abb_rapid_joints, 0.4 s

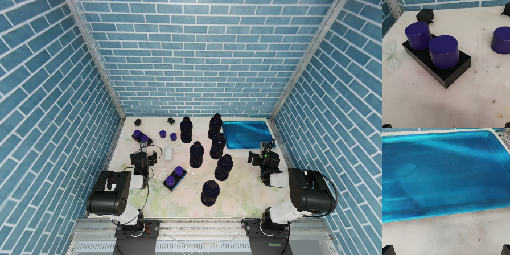R joints -8 90 21 43 -1 -2, 379 -353 63, 89 -10 -45, -10 -99 3, 94. L joints -2 89 19 44 -13 1, 373 329 69, 88 19 -43, 16 -98 -11, 94. Camera -115 70 882, 65 -2 -76, -1 -100 2
T_ROB_R: MoveAbsJ [-8.0,90.0,21.1,42.9,-1.3,-2.4], vmax, fine, tool0;
T_ROB_R: g_MoveTo 93.7;
T_ROB_L: MoveAbsJ [-1.7,88.9,19.4,44.1,-13.3,1.4], vmax, fine, tool0;
T_ROB_L: g_MoveTo 94.2;

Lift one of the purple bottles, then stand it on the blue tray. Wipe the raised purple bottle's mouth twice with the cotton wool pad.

T_ROB_R: MoveAbsJ [-10.6,82.4,16.1,40.0,-13.9,-8.2], vmax, fine, tool0;
T_ROB_L: MoveAbsJ [-5.7,85.0,20.7,35.9,-14.9,-1.9], vmax, fine, tool0;
T_ROB_L: g_MoveTo 71.8;
